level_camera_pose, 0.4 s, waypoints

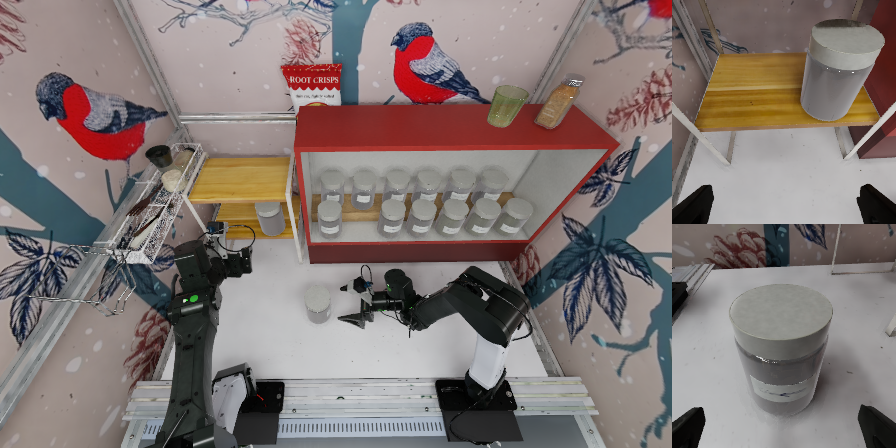R 21 795 357, -96 28 8, 9 2 100, 91. L -284 622 435, 3 45 89, 100 -1 -3, 91. Camera 883, 0 76 65, 100 0 0
R505699339404528508509502600091 L429656359503545589600499497091

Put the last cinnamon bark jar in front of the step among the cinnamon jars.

R505699339404528508509502600092 L427656360498544590600500502092
